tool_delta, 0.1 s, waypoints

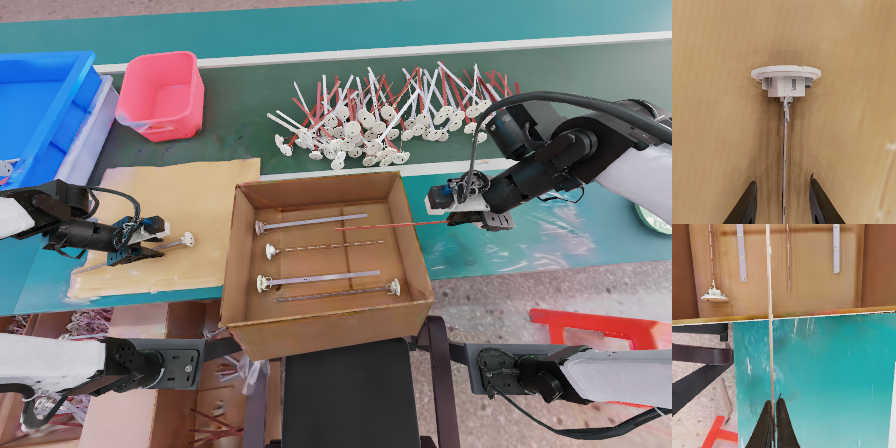R 229 443 184, -34 94 -5, -8 2 100, 2. L -457 590 175, 36 93 9, 29 -2 -96, 35. Camera 613, -1 93 37, 100 1 0

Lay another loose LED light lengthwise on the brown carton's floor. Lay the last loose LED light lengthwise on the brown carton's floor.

R549500511497494503498 L500500500499500501499
